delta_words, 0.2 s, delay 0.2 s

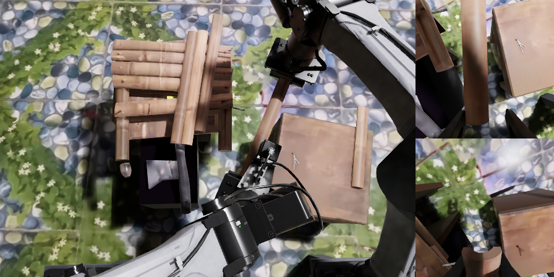R 180 589 311, 5 99 9, 92 -1 -39, 25. L 88 589 72, 20 87 45, 91 0 -41, 47. Camera 943, 1 96 28, 100 -1 0

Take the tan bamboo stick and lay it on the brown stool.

R right 94 down 64 near 15 tipnear 4 ccw 5 close 25 L left 76 up 8 away 30 tipnear 1 ccw 10 tipleft 1 open 1
